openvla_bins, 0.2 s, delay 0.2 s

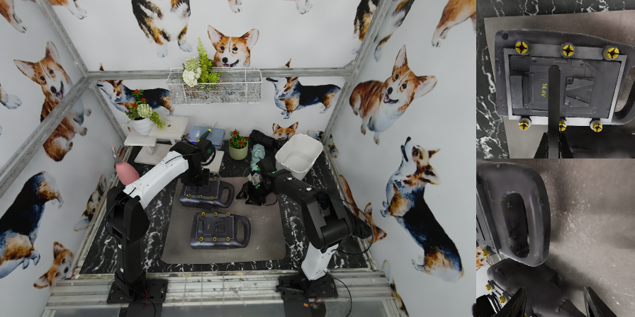R 21 178 898, -65 47 60, 76 47 46, 52. L -169 108 868, -7 50 86, 100 7 3, 9. Camera 880, -1 -65 -76

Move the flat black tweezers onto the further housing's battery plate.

128 128 128 128 128 128 146 126 125 131 128 128 130 0
